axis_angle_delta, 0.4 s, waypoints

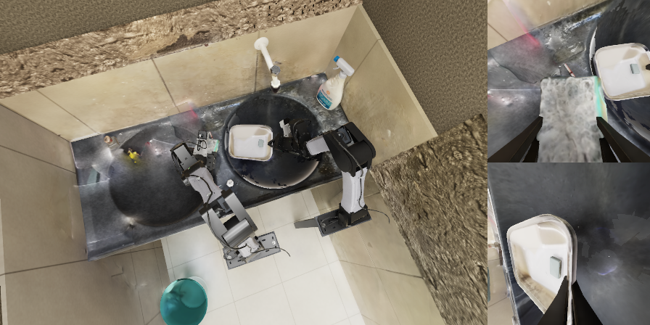R 405 -41 -55, 44 56 -70, -26 -67 -70, 4. L 416 252 61, 56 -28 -78, -47 -88 -2, 67. Camera 69 201 1025, 26 -9 -96, -31 -95 0

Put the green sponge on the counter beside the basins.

right position: 0.0 0.0 0.0; rotation: 0.13 -0.99 0.03 0.1; gripper: 0.0
left position: 0.9 0.7 -0.4; rotation: -0.03 0.14 -0.99 23.9; gripper: 5.5
